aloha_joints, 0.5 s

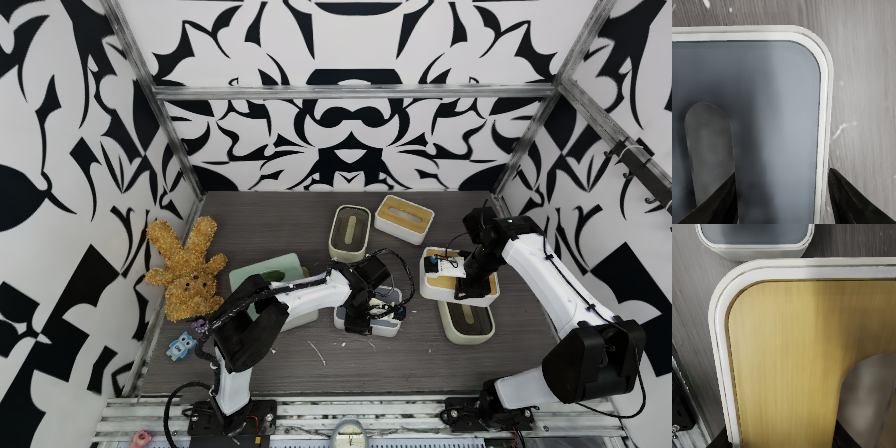R joints 8 85 77 -81 -7 -72, 254 -248 165, 2 13 -99, 98 -18 0, 48. L joints -53 108 74 -43 9 48, 221 -20 41, 1 -26 -97, -98 18 -6, 66. Camera -120 70 886, 63 -1 -78, -1 -100 1
[-0.925, 1.893, 1.293, -0.750, 0.152, 0.840, 0.70, 0.140, 1.482, 1.342, -1.411, -0.129, -1.253, 0.51]

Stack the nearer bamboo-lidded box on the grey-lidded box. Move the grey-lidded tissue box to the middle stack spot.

[-0.880, 1.559, 1.209, -0.900, 0.184, 0.776, 0.95, 0.262, 1.497, 1.309, -1.347, -0.105, -1.099, 0.33]
